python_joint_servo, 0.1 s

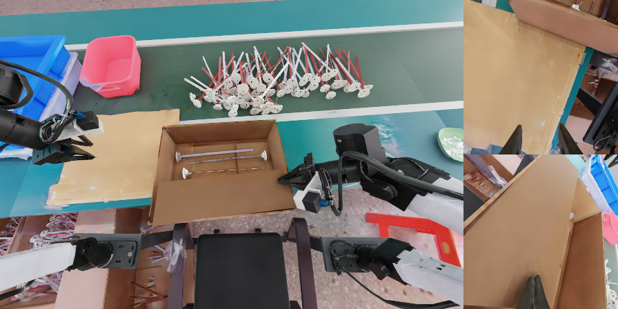R joints 31 77 45 -23 -47 -91, 203 -136 160, -3 83 -55, 68 42 60, 0. L joints 5 86 84 -85 15 73, 265 382 215, 9 -24 -97, -93 -37 1, 35. Camera 96 1 613, 37 1 -93, 1 -100 -1
right.servo_j([0.537, 1.344, 0.788, -0.394, -0.813, -1.591])
right.gripper.move(0.000)
left.servo_j([0.086, 1.495, 1.475, -1.489, 0.259, 1.273])
left.gripper.move(0.035)

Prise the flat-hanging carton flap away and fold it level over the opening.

right.servo_j([0.536, 1.364, 0.789, -0.401, -0.806, -1.581])
left.gripper.move(0.036)
